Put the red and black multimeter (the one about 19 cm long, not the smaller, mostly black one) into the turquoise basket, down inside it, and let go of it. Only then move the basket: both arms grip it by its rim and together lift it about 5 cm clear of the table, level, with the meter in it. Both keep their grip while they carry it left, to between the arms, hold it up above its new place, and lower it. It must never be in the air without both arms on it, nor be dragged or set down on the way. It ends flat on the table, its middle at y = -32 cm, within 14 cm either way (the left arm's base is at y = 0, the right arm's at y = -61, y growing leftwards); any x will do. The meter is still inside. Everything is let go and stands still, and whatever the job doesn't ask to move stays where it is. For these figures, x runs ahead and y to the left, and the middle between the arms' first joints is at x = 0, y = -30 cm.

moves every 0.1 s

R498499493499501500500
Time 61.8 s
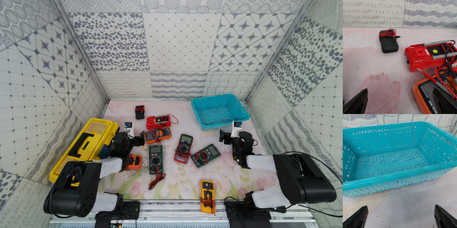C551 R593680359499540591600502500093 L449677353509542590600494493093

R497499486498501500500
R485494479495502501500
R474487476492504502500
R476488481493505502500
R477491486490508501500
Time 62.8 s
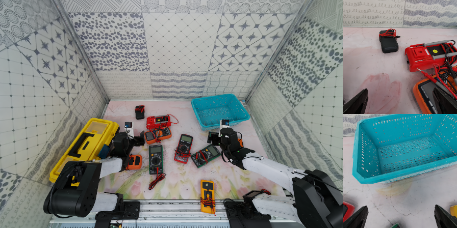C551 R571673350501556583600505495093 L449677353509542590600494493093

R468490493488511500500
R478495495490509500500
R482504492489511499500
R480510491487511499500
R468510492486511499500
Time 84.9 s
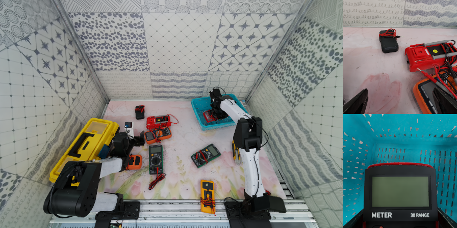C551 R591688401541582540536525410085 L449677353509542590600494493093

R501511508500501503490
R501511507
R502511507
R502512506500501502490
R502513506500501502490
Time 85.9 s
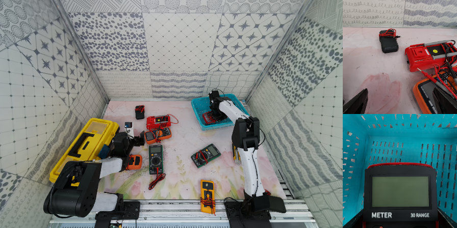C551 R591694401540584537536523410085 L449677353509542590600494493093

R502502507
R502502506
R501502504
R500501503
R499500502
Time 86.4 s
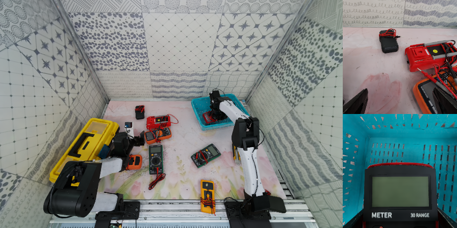C551 R592695402539584538535524410085 L449677353509542590600494493093

R499499502
hold
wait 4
R500502500
R500504500
R500505500
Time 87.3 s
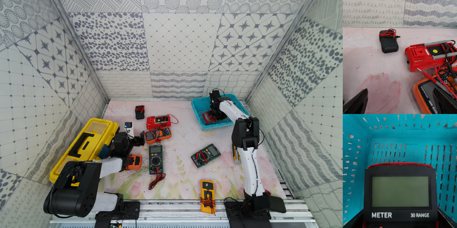C551 R592694403539583539535525410085 L449677353509542590600494493093

R500506499
R500506498499500500514
R500505497498500500508
R500506497498500500508
R500507495497500500500
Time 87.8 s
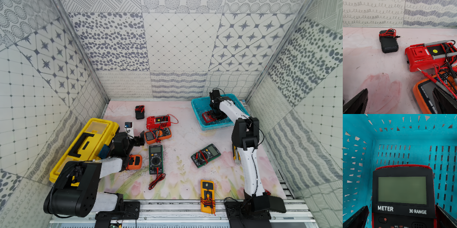C551 R591694404539583541535528410092 L449677353509542590600494493093

R500509493496500500500
R500509493496500500500
R500502492496500500500 L507497502499500498500
R499494492496499500500 L514493504498500497500
R498485491497499500500 L527487508497499494500
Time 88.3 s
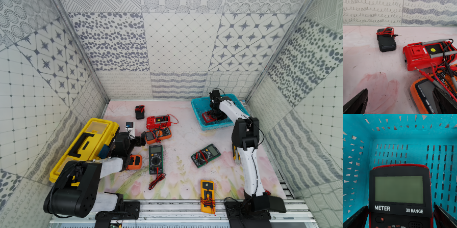C551 R592694403539583539535526410092 L451677354510544589599493492093

R496475493 L534480513497498492500
R495468494 L535477513497497491500
R496460491500500500500 L533478512495495490494
R497456488 L532481511493494490494
R498453484501501499500 L533483510493494490500
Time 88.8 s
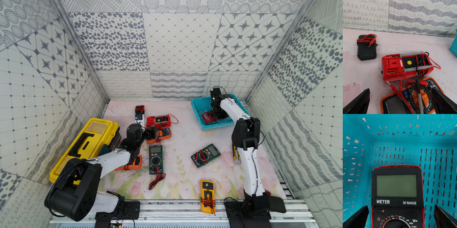C551 R592689401540585536534523409092 L468667360516544588598482492087

R497454488 L522491507493495493500
R499450486504501499500 L522497506492495493500
R501451482504501499500 L525498507491495493500
R503452477504501498500 L535491510491496492500
R503461480503501498500 L526491508494496493500
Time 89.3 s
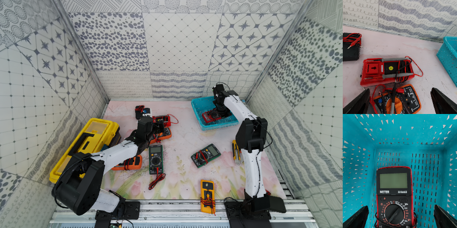C551 R592679397539584537533524409092 L479663363518548586596473495087

R507464481503501497500 L525495508493496493493
R511468480503502497500 L527502508492495493493
R515469474503503497500 L538501511491496491500
R513469482504502497500 L529500507493497493500
R517467485506503497492 L528501507494496492500
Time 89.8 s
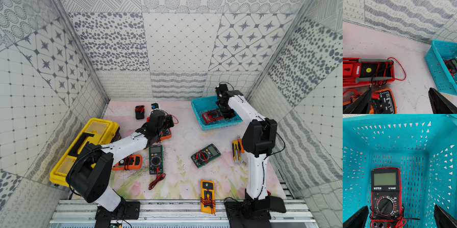C551 R595671389541584536532524408090 L493659367522551583593462499081

R523470485507504496492 L529504509493495492500
R529474479506505496495 L539504512492496491500
R524475484506504496500 L531504508494497493500
R524473487507503496492 L529503507494496492492
R525473487507503496492 L531504509493496492492
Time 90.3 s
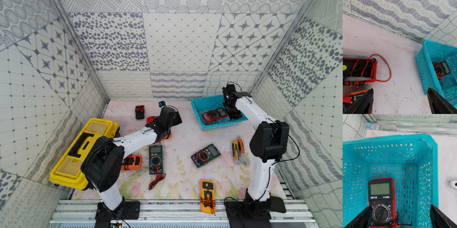C551 R603667383544582537527527408079 L506660372526554580588453504075

R529475482506503495500 L540503513493496490495
R524476486506503495500 L531504508494497493500
R523479487506503495493 L530508506493497493500
R522483487507502495493 L532510507492496493500
R525486483506503495500 L540510511492497491500
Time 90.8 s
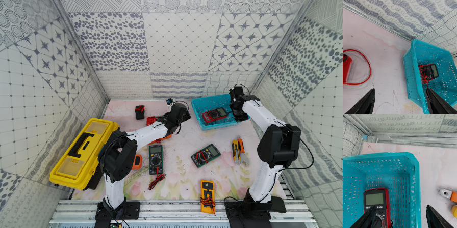C551 R611666378548579537524529407070 L520660377530555578582443509073

R522484487505502496500 L531510506493498494500
R518484493506502496495 L526515504494498495493
R513488495506501496495 L522516504494498496493
R511493492505501496500 L524516505495498496500
R511493492504501496500 L523516503495499496500
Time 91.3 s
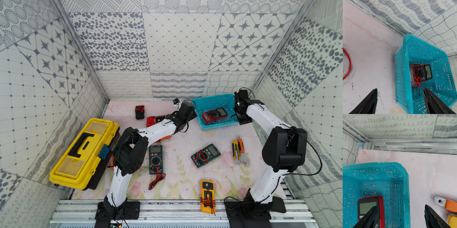C551 R616667375550578538521531407066 L530663380532556576577438513066

R510489494505501496500 L520514501496499497500
R509486496505500496500 L516511501496499498500
R508486496505500497500 L514509501497499498500
R507487496504500497500 L512509501497500499500
R507488496503500497500 L511510500497500499500
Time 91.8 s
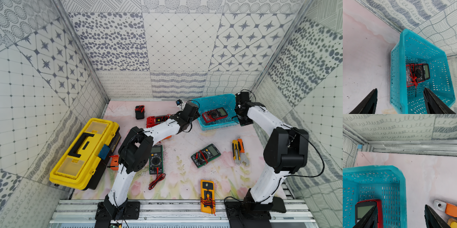C551 R619669374551577539521533408066 L535666382534556575574435515066

R506489495503500497500 L512511500
R506490495503500497500 L512511500
R505490494503500497500 L511510499497500500500
R505487496503500497500 L508509498
R504485496503500497500 L506508498
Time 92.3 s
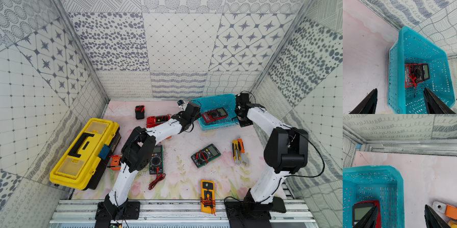C551 R619671374552576539521533408066 L538667382534557575574434516066

R504484497503500497500 L505507498
R504484496503500497500 L505507498
R504484496503500497500 L504507497
R504486497503500497500 L504507497
R503492498 L504506498
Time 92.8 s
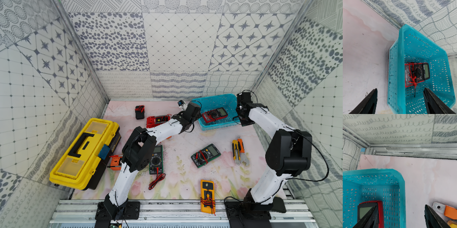C551 R620666373553574541522535409066 L539668382534558574574435517066

R502499499 L502504499
R501504499
R500503499
R500503500
R499502500
R499502500
R499502500
R499502500
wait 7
R501510504500500501493 L504506504501500499493
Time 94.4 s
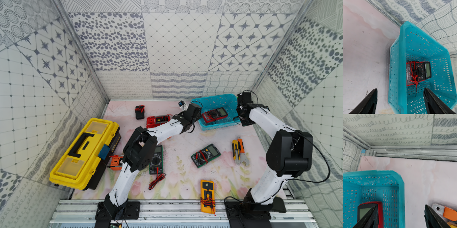C551 R620666373554573541522535409064 L539669382534559573574435518065

R503518508500501501493 L509512508501500499493
R505525511499501501489 L513517512501500499488
R506530511499501501492 L514520512501500499491
R506528510 L512519510
R505522509 L510513508
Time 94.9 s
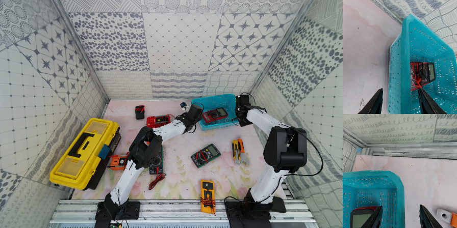C551 R622673375554574540521534408052 L542675385534559573574435518052

R503517509500500501494 L510508508501500499494
R503516508500499501494 L509505507501500499494
R502516507 L508506505
R503516506 L506509503
R502517506 L506512503
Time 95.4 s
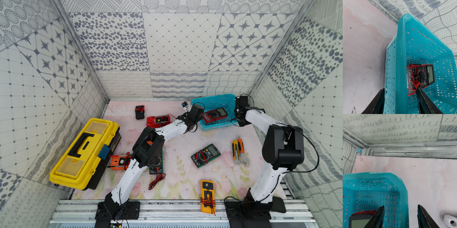C551 R623677378555573541521536409047 L545677388535557574573434517046

R502517505 L506512503
R501515504 L504511501
R501512502 L503509499
R500510502 L502507499
R500510501 L502506499
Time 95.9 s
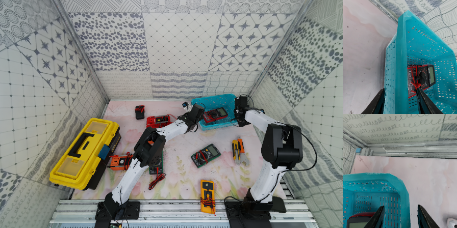C551 R623678378555573541521536409047 L546678389535557574573434516046

R500510501 L501506499
R500510501 L501507498
R499509501 L501507498
R499506500 L501506498
R499502501 L501503498
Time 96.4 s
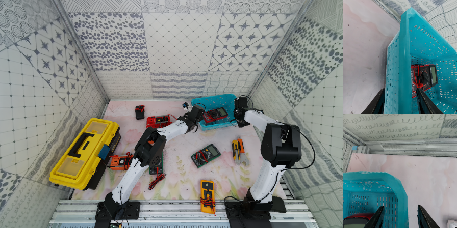C551 R623681379554574540521535409047 L546680389534558574574435517046

hold
hold
hold
hold
hold
R500499500500501500460 L499499501501500499460
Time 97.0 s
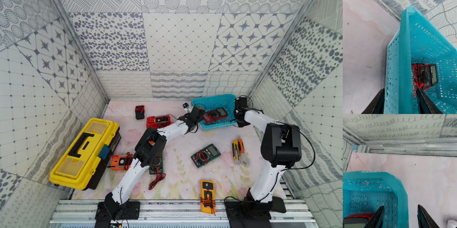C551 R623681379553574541521535409036 L547680388534558574574435517036

R500499500500501500460 L500499500501500499460
R500499500500501500474 L500499500501500499475
R500498501501501499488 L498502499499501501486
R500498501501500499489 L498502499499501501486
R500498501501500499489 L498502499499501501486
R500489501 L498493499
R500479500 L498483499500501501490
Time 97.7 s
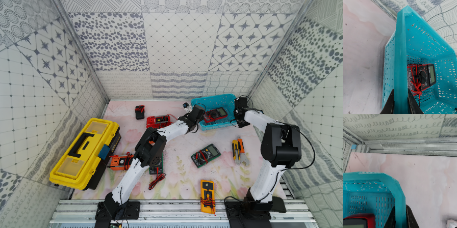C551 R623681378553575540521534408012 L547679389535557574573434516015

R500468500502501500490 L498471498
R501457500 L498459498501500501490
R501450501504500500490 L498451498
R500445503506500499490 L497445499504500501490
R500450505508500499490 L497449500505500501490
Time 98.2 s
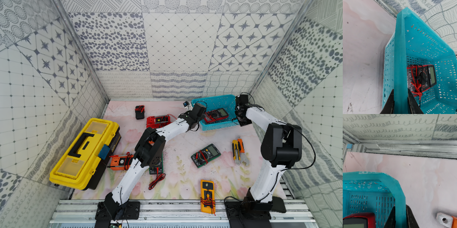C551 R623677376553578534520527406012 L547676387534561571574435520015

R500453508510500499490 L497452502506500500490
R501456509512500499490 L498456504507500500490
R501457510512500498490 L498457504508500499490
R502457511513500498490 L499457505508500499490
R502457511513500498490 L499457505508500499490
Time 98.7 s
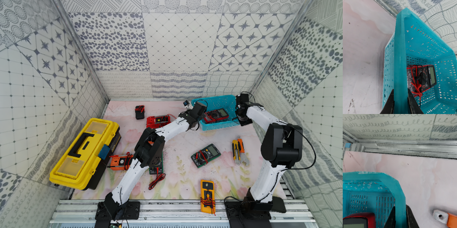C551 R623676375552579533520526406012 L547674387534562571575436520015

R502458512513500498490 L499459505508500499490
R502464511511500498490 L499466505507500499490
R502476509508500498490 L499479503505500499490
R502491506505500499490 L500494502
R502502504 L500506501
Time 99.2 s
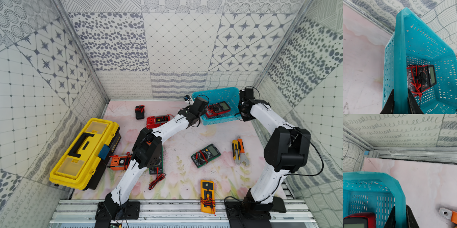C551 R623665378552574541521535409012 L547662388534555576574434515015

R502506503 L501509500
R502506502 L501509500
R502506502 L501509499
R502506501 L501510499
R502506500 L501510498
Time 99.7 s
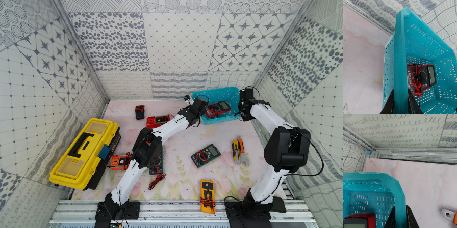C551 R623665379553574543522536410012 L547662388534555576574434515015

R502506499 L502510498
R502505499 L502508498
R502504499 L501507499
R502503499 L501506499
R501503499 L501506499
R501503499 L501506499
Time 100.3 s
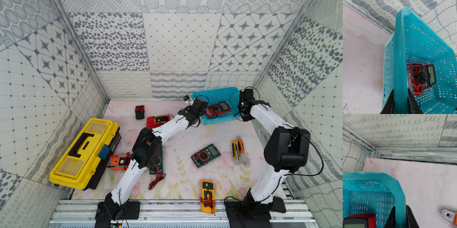C551 R623665379553574543522537410012 L547663388534555576574434515015

R501503499 L500506499
R501503499 L500506499
R501503499 L500506499
R501503500 L500505500
R501503500 L499505500
R501502500 L500504500
R501502500 L500504500
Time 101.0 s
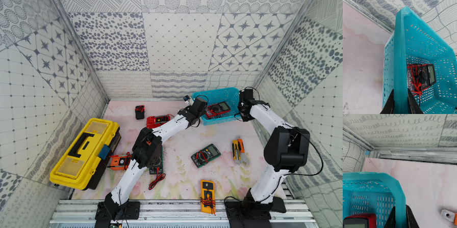C551 R623666378553574542522536409012 L547663388535556575574434515015

L499503500
L499502500
hold
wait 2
R491499502 L491501501
R482498505 L481501502500499500490
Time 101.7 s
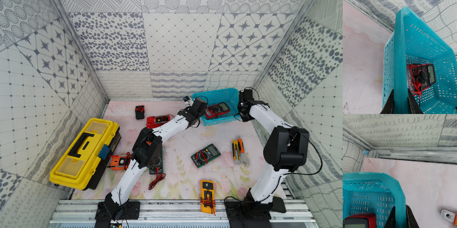C551 R623666378553574542522535409012 L547665388535556575573434515015

R468497509500499500490 L467499503500498501490
R458492514502497500490 L456489503501497501490
R457484517505497500490 L456479505503497502490
R457479518506497499490 L456475507504497502490
R457480517505498499490 L456476507504498501490
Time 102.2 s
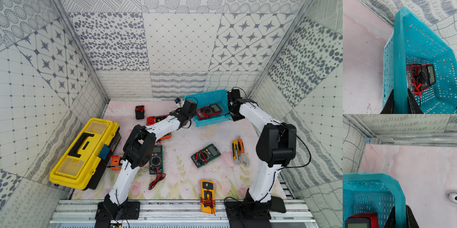C551 R609669382551575542525534409012 L533669389533558574572434520015

R460484513503498499490 L459480505504498501490
R462487511502498499490 L460482503503498502490
R466488508 L466482502503499502490
R470487506 L471482502503499501490
R474487505502499498490 L475482501504500502490
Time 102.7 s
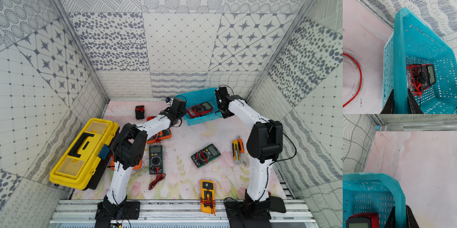C551 R595669387549575544528534410012 L519669391530558575571434523015

R479487503 L480482501504500502490
R483486502 L483482500504500502490
R485486502 L486481500503500501490
R486486502 L486481500503500502490
R486487502502500499490 L487481500504500502490
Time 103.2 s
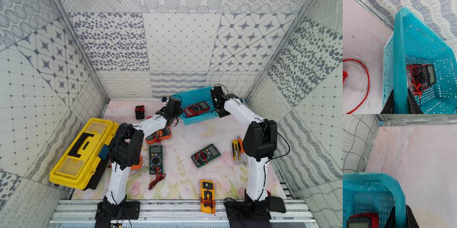C551 R590669389549575545529534411012 L514669392529558576571434524015

R486487501 L487482499503500502490
R486488501 L487482499503500502490
R489488501502500499490 L489482499504500502490
R491488500 L492482498504500502490
R493487499 L494482498504500502490
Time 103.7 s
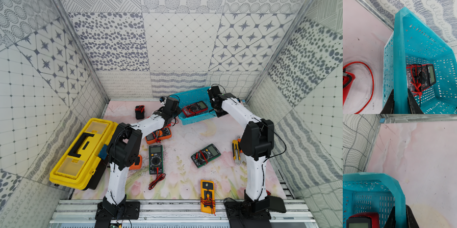C551 R587669389549575545529534411012 L511669392529558576571434524015

R495487499 L495481499504500502490
R495487499 L495481499504500502490
R495487499 L495481499504500502490
R497488499 L495483500503500502490
R499492498 L497487500503500502490
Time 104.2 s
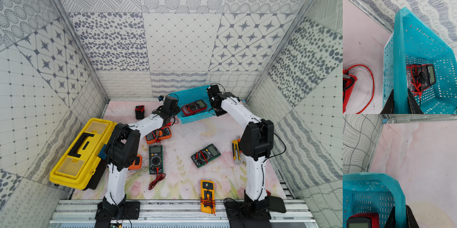C551 R585667390548575546529536411012 L509666392528557577571434523015

R502496497 L500492499
R503497497 L501495499
R504497497 L502496499
R504497497 L502496500
R504497498 L502496500
R504497498 L502496500
R504497498 L502497500
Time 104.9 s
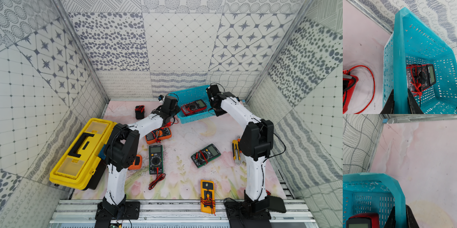C551 R585667390548574546529537411012 L508665392527557577572434523015

R503498498 L502497500
R503498498 L501497500
R503498498 L501498500
R502498498 L501498501
R502498498
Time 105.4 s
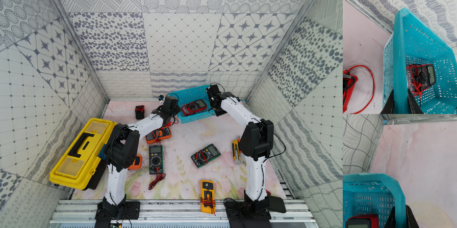C551 R585666390549574546529536411012 L509665392527557578572434523015

R502499498
R504513499 L503513502
R506525499499499499490 L505525503
R506534500 L507533504
R506530501 L506530506
R505528503 L506532508
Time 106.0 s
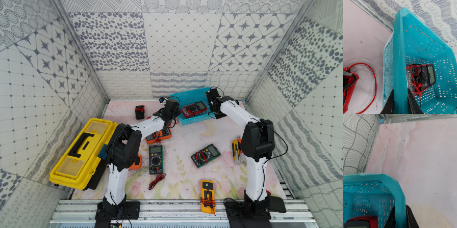C551 R586672388550573546528537411012 L510669391526557578573435522015

R503527503499497500490 L504532508
R502529502498497501490 L503534508
R501528501497496501490 L503534507498500497490
R500524501497496501490 L502530507498499497490
R499523502497496501490 L501530507498499497490
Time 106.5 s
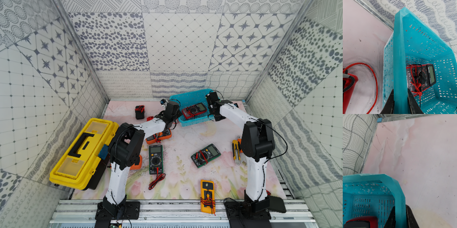C551 R587677389551572547527539412012 L511673391527556579574436521015

R499524501496495501490 L500531506498499497490
R498524501496495501490 L500532506498499497490
R498526500495495501490 L500533505497499497490
R497523500495495501490 L500530505497499497490
R497522500495495501490 L499528505496499497490
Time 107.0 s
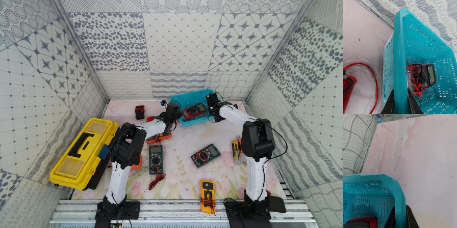C551 R588679389552570548527540413012 L511675392527554579573435520015

R496521500494495502490 L498527505496499497490
R496521499494495502490 L498527504496499497490
R496521499494495502490 L498527504496499497490
R496521499494495502490 L498527504496499497490
R496520499494495502490 L498525503496499498490
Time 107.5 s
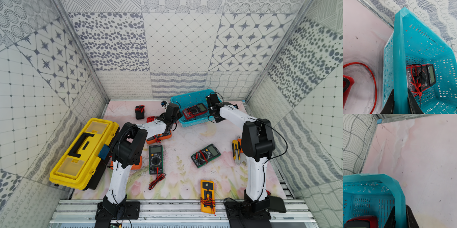C551 R589680389553570548528539412012 L512678392529554579572434519015

R493519499494495502490 L498521501496499499490
R491516499495495503490 L496514500497499500490
R491513498495496503490 L496511499496499501490
R492513497495496503490 L496511498496499501490
R492513497495496503490 L496511498496499501490
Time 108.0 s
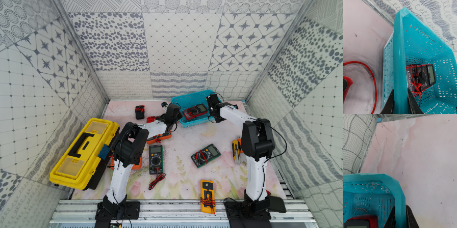C551 R589681390552570549529539413012 L513679393529554579572433519015

R492512497495497503490 L497511498496499501490
R493511496495497502490 L497510498496499501490
R496509496496498501490 L497510498496500500490
R496509496496498501490 L498510498496500501490
R497509496496499501490 L497510498497499501490
R497508496496499501490 L497510498497499501490
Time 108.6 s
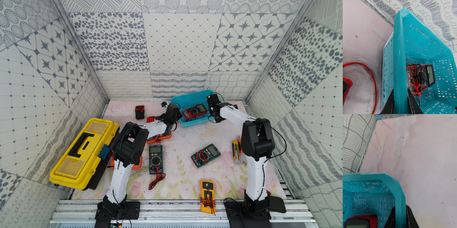C551 R589681390551571549529539413012 L512679393529553579571433519015

R497508495496499500490 L498509497497499501490
R498508495497499500490 L498510496497500501490
R498507495497499500490 L498509496497500501490
R498504495 L498506496497500501490
R499502495 L498503496497499501490
R499502495497499501540 L498502496497499501538
R499502495497499501540 L498502496497500501538
R501499496499501500540 L499500497498500500528
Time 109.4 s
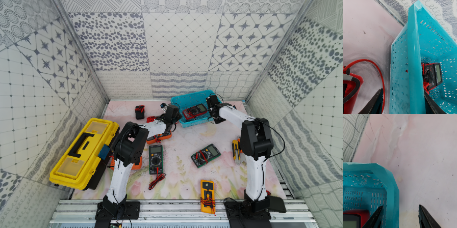C551 R587685389547576546533534412053 L510683392527558577573436523051

R505489501504504499515 L505488500
R505489500504504498508 L507487499503500498500
R506489500505504498500 L508487499503500498500
R506488500505505498500 L506487500503500498500
R506489499504505498500 L504488501503499498500
R506489499504504498500 L504488501503499498500
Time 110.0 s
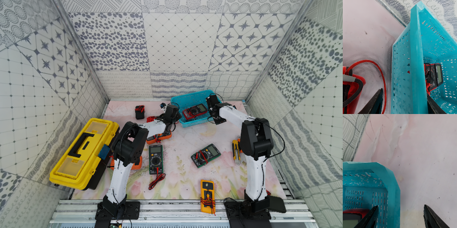C551 R587685389547576546532534411063 L510683393527559577573436524051

R504475496504503498500 L497475496503500498500
R502460494504503498500 L491463492503500498500
R497440487504502498510 L481448481502500498520
R492420485506502499510 L474434474503500498520
R492425492509501500524 L479442482504500497531
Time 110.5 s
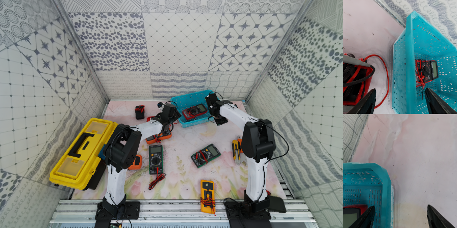C551 R586676383549576543532530410077 L506673386526560576573436524076

R493424493509502501519 L486442485505500497521
R495429490506502500510 L487448485503500498511
R497446493505502500500 L489465487
R498461495505501500500 L492473491
R502476496504501500500 L495482497
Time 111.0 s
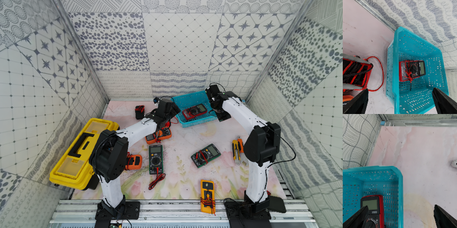C551 R583660380549575544532532411091 L502660381527558577573435524091

R503479500505502500500 L497488499
R502478502506502501500 L497487500503501498500
R502478504507501501500 L498486501503501498500
R501479505507501501500 L498485501503501498500
R501482504506501501500 L499485502504500498500
